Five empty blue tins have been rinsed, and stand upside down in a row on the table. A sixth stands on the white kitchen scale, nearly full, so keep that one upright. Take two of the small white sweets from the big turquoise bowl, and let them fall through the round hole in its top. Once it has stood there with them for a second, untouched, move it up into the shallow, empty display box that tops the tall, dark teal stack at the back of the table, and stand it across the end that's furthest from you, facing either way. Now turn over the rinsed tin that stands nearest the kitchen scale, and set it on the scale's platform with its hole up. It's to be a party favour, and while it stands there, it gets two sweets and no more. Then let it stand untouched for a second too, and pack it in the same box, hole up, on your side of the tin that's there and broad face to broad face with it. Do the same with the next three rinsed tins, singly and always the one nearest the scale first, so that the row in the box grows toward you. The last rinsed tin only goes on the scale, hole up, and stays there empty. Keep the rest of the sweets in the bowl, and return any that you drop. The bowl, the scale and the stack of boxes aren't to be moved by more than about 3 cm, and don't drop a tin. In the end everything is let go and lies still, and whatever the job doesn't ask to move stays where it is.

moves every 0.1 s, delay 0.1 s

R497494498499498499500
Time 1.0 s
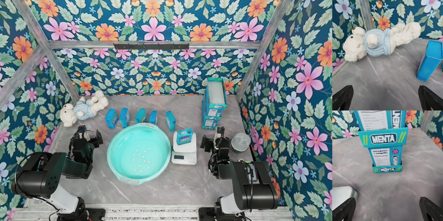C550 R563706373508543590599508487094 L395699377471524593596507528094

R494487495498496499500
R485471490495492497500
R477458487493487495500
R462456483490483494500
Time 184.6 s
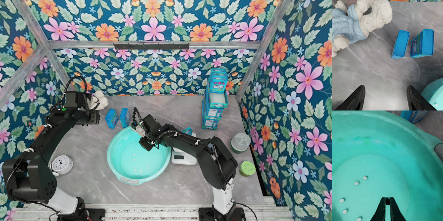C550 R472699363456584533558499581008 L406678386500583556600500500060

R567460505501524501500
R569462505502523501500
R564469503502521501500
R558476503501519501500
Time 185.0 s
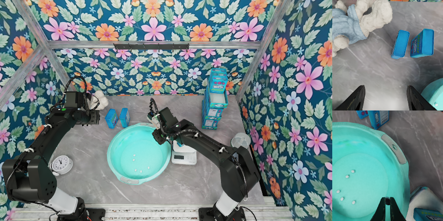C550 R490685366461581544574499567008 L406678386500583556600500500060

R553483502501517501500
R538492500500512500500
R538497499500511500500
R536500500501511500500
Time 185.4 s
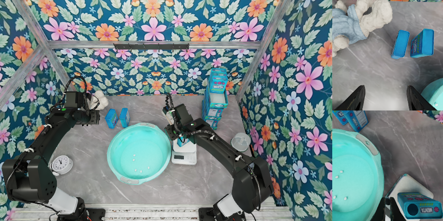C550 R504680368467580550583500556008 L406678386500583556600500500060

R538501500501511501500
R529497501502509501500
R521498502503507502500
R516501502504506502500
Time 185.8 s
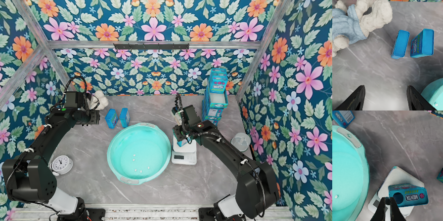C550 R514682368472581552588500548008 L406678386500583556600500500060

R515504502504506502500
R513502503504505502500
R511498505505505502500
R508494504505504502500
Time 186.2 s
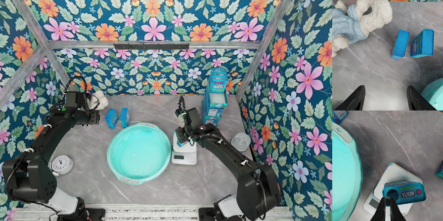C550 R518686368474581552589500545008 L406678386500583556600500500060

R506495503504503502500
R505497503504503502500
R505500502504503502500
R505500502503503502500
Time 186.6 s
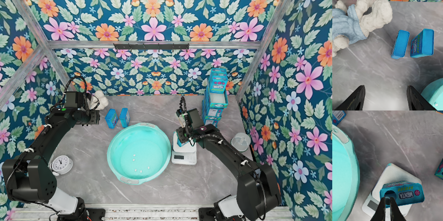C550 R518687368474581553589500545008 L406678386500583556600500500060

R505497502504503502500
R504493503504503502500
R504493502504503502500
R504493502503503502500
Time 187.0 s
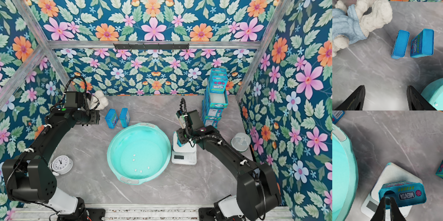C550 R519689368474581553590500544008 L406678386500583556600500500060

R504493502503503502500
R504494501503502501500
R503496501
R502498501
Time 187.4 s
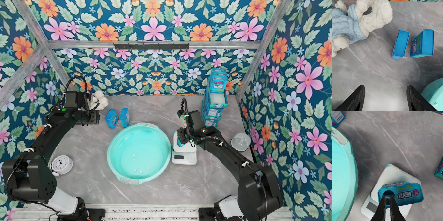C550 R519687369473579555590500543008 L406678386500583556600500500060

hold
hold
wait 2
R500501500500500500517
R500500500500500500517
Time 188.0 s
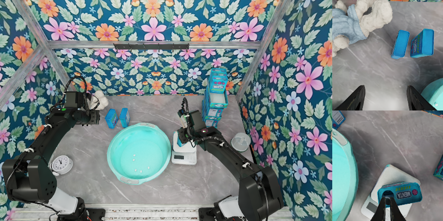C550 R519687369473578556590500543010 L406678386500583556600500500060

R500501500500500500511
hold
R500497500
R500494500
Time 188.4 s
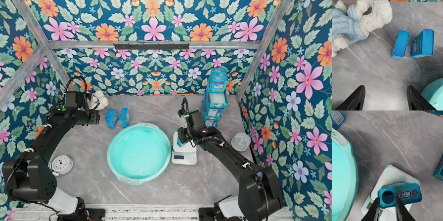C550 R519687369473578556590500543023 L406678386500583556600500500060

R503489499502499501500
R505485498505498503500
R508483497511495506540
R509486494515492508540
R509493494519489510540
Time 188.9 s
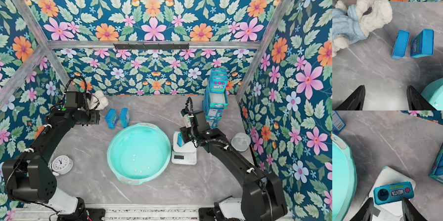C550 R523684368472574561591501542052 L406678386500583556600500500060

R507494497522487511531
R502496501523486512521
R497495505523486511507
R491489507519488508500
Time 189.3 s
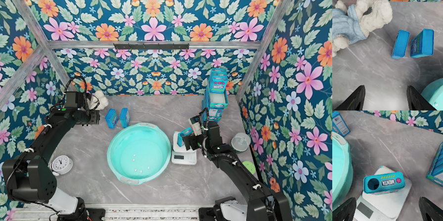C550 R530688365462561569589502546092 L406678386500583556600500500060

R488489508515489506500
R488488508513491504500
R491496506510493503500
R493505504506494502500
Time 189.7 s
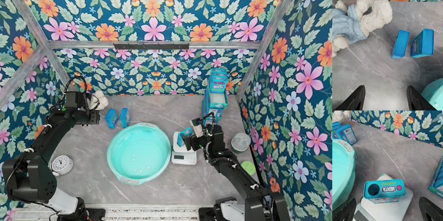C550 R529686367454549574585501552092 L406678386500583556600500500060

R494505503504495501500
R493504503503496501500
R492503503503496500500
R492506502502496500500
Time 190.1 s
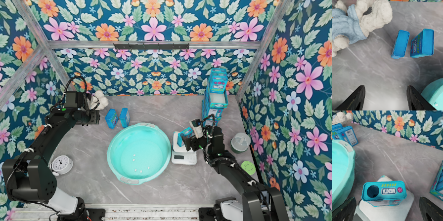C550 R528688368452546575585500553092 L406678386500583556600500500060

R492506501501496500500
R493505500501496500500
R493502499501496500500
R494502499500496500500
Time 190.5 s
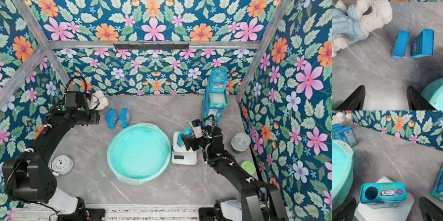C550 R528689369452545575585500553093 L406678386500583556600500500060

R494503498500496500500
R494503498500496500500
R494503498500497500500
R496502499
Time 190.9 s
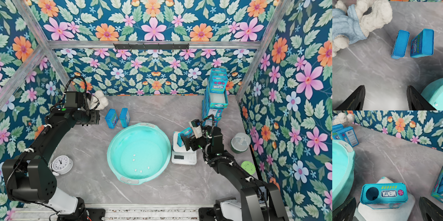C550 R527689369451545575584500555093 L406678386500583556600500500060

R497501499
R498501499
hold
hold
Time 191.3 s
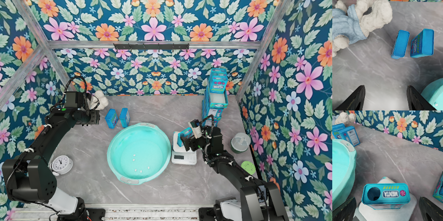C550 R527689369450545574583500556093 L406678386500583556600500500060

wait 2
R499503502
R498507504
R495515508
R493520511500500500500
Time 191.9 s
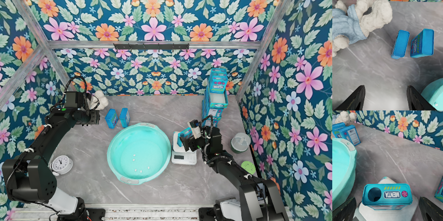C550 R526691369449545573582500557093 L406678386500583556600500500060

R493520512
R495515513
R498506511504502500500
R500500510504502501500
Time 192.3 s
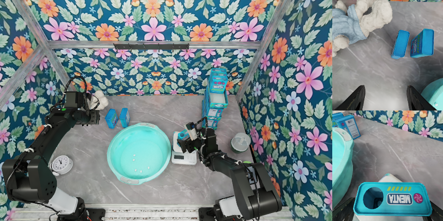C550 R523700371448548571581501559093 L406678386500583556600500500060

R502497507503503501479
R502497505502502500479
R503499503501502500488
R503500503501502500493
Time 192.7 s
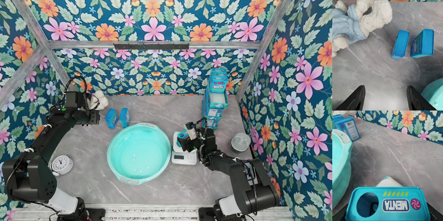C550 R522700373448546572581500559080 L406678386500583556600500500060

R503494504502503500493 L504500503
R503489505502503501492 L508500506
R506474507503506501490 L517502513498501500500
R508460509504508501490 L523504520497501500500
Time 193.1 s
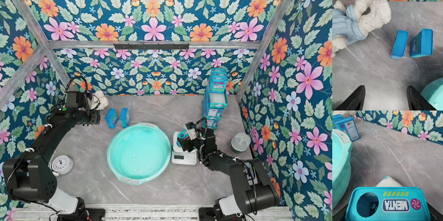C550 R523700373448546572581500558080 L408678386500583556600500499060

R507457509505508502490 L519504517497501500500
R511452511504510502490 L519507514496500501500
R516456510501512501490 L519507513495500501500
R521455510498514501490 L523507518495500501500
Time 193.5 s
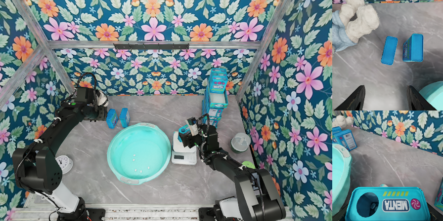C550 R524689374452541577585498553080 L415680393502584555600500496060

R519463508499512501490 L518507513495500500500
R521464508498513501490 L516510511495499501500
R527467508497514501490 L517512511494499501500
R532459510497516501490 L522512515494500501500
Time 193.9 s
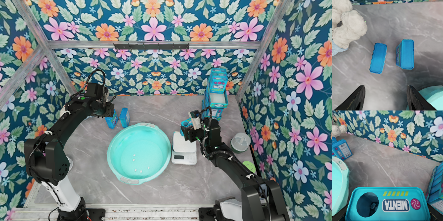C550 R527679377459542581589498546080 L422681399503585552600500493060

R527461508499514501490 L519512511495500501500
R527461507500513501490 L516515509495500501500
R529463507499514501490 L515517509494499501500
R535459509498516501490 L518518513494499501500
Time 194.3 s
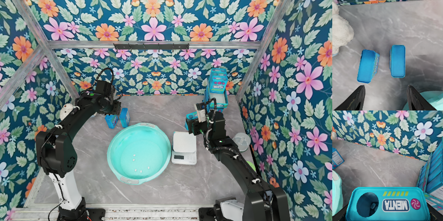C550 R534669380468543584593499536080 L429684403505587549600500491060

R528463508500513501490 L515516509495500501500
R529465508500513501490 L512518504495500501500
R532470508498514501490 L508519503495499501500
R537465512498516501490 L509520506496499501500
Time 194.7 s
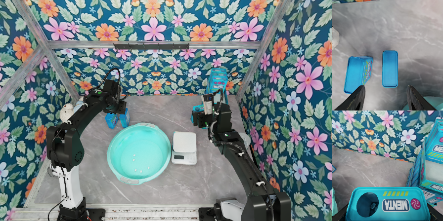C550 R541659383477543588597499526080 L435689407505589546599500489060

R531470510499513501490 L508518505496499501500
R532474511498513501490 L505515502497499501500
R535479512497514501490 L502511501
R539476516497515501490 L501510501
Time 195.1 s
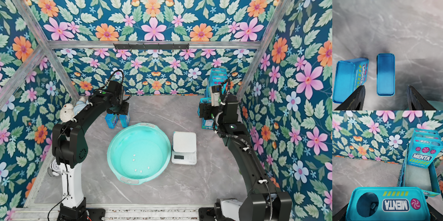C550 R549651387486543589599499515080 L437693409505590544599500489060

R532478512499513501490 L501510501
R529483510500511501490 L501510501
R527489510499511501490 L500511500
R527490512499511501490 L500511499
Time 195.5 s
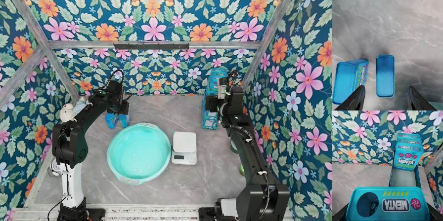C550 R557647392495545589600500506080 L437693409506589545599499489060

R525489511500510501490 L500511499
R522488508501509500490 L500511499
R519487505502508500490 L500510498
R517488505502507500490 L499507498
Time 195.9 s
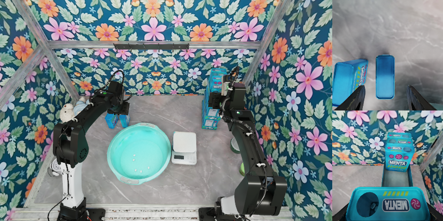C550 R562647396501547588600500499080 L438695409505590544599500489060

R516489505502507501490 L499503498
R517489506502507501490
R517489507502507501490
R516488506503507500490
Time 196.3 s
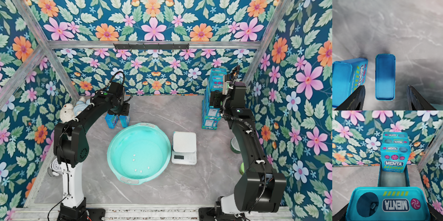C550 R564648398503547588600500497080 L437696409504590543600500490060

R513487504503506500490
R511486502503505500490
R510485501504505501490
R510485501504504501490
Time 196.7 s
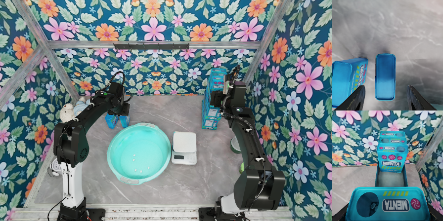C550 R566649399505548588600499495080 L437696409504590543600500490060

R510485501504504500490
R508486501504504500490
R505489501503502500490
R502494500
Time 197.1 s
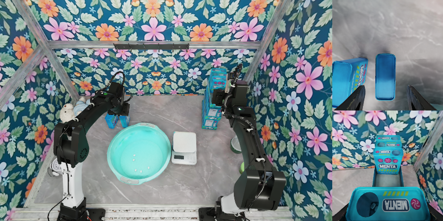C550 R568647399508546588600500492080 L437696409504590543600500490060

R501496500
R500497500
R499497500
R499498500
R499498500
R499498500
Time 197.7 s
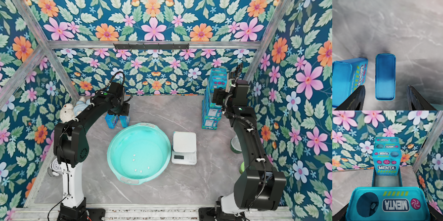C550 R568646399508545589600500491080 L437696409504590543600500490060

hold
hold
R500499505
R500499511
R501500526
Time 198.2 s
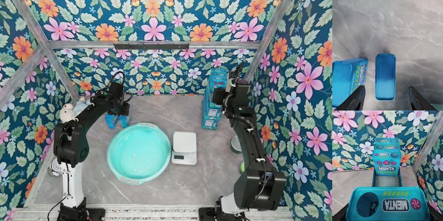C550 R568645400508544589600500491080 L437696409504590543600500490060

R501507538
R501512531
R500517529497500500490
R500516528
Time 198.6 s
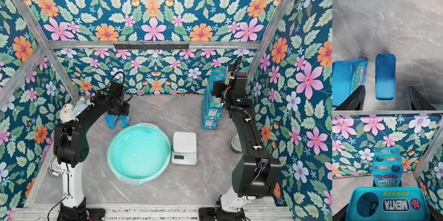C550 R569644409508544590600500491080 L437696409504590543600500490060

R499510524
R499518521
R499523517
R498520514
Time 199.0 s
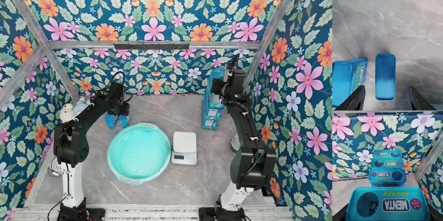C550 R569646416508543590600500491080 L437696409504590543600500490060

R498523513
R498522511
R498522509
R498523507
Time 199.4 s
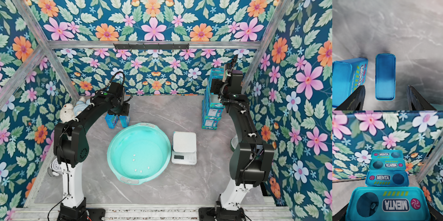C550 R570648420508542590600500491080 L437696409504590543600500490060

R498527506496500500490
R498530505495500500490
R498532505495500501490
R498533505494500501490
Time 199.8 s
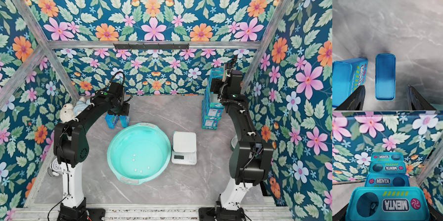C550 R570649421508541591600500491080 L437696409504590543600500490060

R498532505495500500490
R497530505495500500490
R497527503495500500490
R497524502495500500490
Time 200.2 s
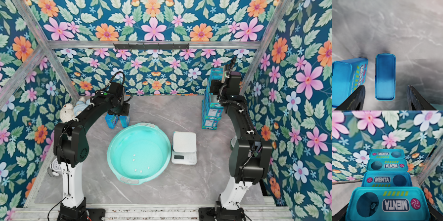C550 R570652422509542591600500491080 L437696409504590543600500490060

R497523502495500500490
R497523502495500500490
R498523502496500500490
R498521501496500500490
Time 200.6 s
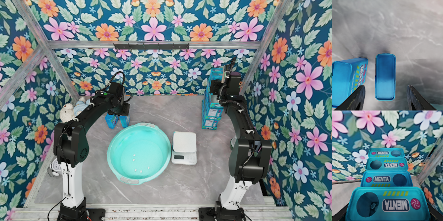C550 R570653422509542590600500490080 L437696409504590543600500490060

R498515500497500500490
R498504500
R498502499
R499502499
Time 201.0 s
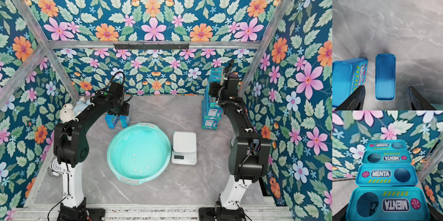C550 R570657422509544589599500490080 L437696409504590543600500490060

R499501499
R499502499
R499502499
R500502499
R499502499
R499502499
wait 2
R500501499499500501514 L500504501
R500501499499500501514 L500509501
R500501499499500501511 L498520502
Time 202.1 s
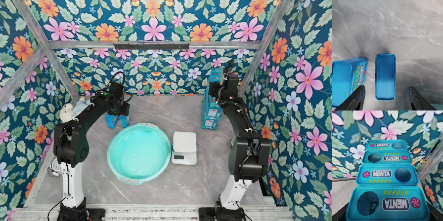C550 R570658422509544589599500490087 L437697409504590543600500490060

L497529504
R500495497 L498530506
R500490494 L500528508
R499480486500499501500 L501520510
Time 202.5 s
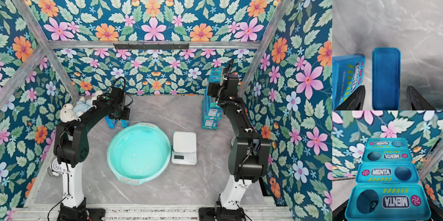C550 R570659422509546588599500490092 L437704407503591541600501490060

R499469479500498502500 L501517509
R496462467501496507500 L500513508501500500465
R492457458501495510500 L500511506500500500465
R494463466502496509500 L500511504500500500482
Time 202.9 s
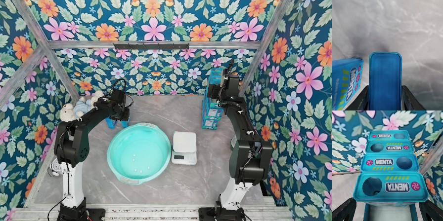C550 R568655415504550587600504493092 L437707408504590543600500490033

R492480463500495512500 L499511504499500500492
R489498462496494515500 L499511504499500500492
R490505465495494514500 L499511503499500500492
R485499465496494515500 L500507504500500500490
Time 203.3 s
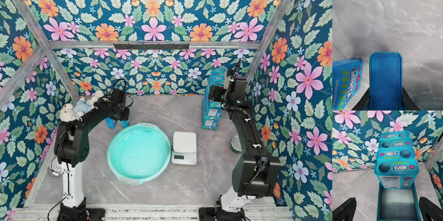C550 R565653404494553585599516496092 L437707409504590544600500490033

R481494463498493516500 L499503503
R482493467499494514500 L499501502500500500490
R480493466498493516500 L499490502502500499490
R478495465498493517500 L499479503504500497490
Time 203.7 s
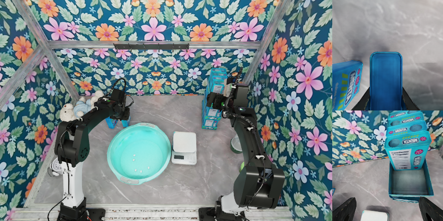C550 R559654396484554582596528501092 L438707410505589545600500490033

R481497469498494515500 L499475503505500496490
R478497468498493515500 L500461503506499492490
R475495468498493516500 L501446503508498488490
R476496470498493515500 L502439503509498486490
